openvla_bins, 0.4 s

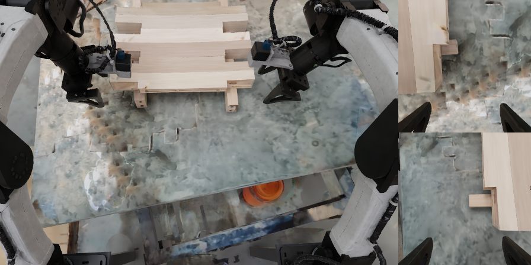R 159 -113 670, -58 38 72, -5 -90 44, 82. L -232 -105 665, 24 40 89, 3 91 -42, 82. Camera 723, 3 -36 -93

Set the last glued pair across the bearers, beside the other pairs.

130 136 123 129 129 128 225 127 136 123 128 128 127 225
